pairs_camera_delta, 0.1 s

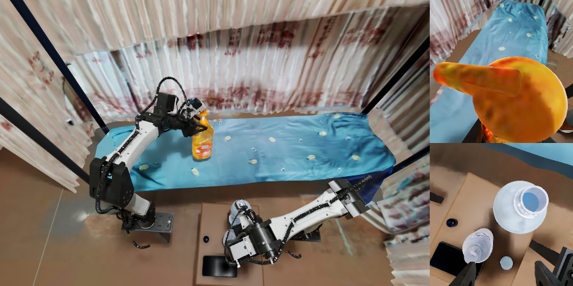R 112 310 792, -14 8 99, 92 -35 16, 57. L -50 -75 864, 82 5 57, 36 72 -59, 37. Camera 1385, 2 -55 -83

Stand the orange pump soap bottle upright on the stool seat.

R: position x=+11 y=-12 z=-8 rotation rx=-4.1 ry=+2.3 rz=-2.4 grip=+1 | L: position x=+2 y=+20 z=-56 rotation rx=+3.5 ry=+10.5 rz=+8.0 grip=-37
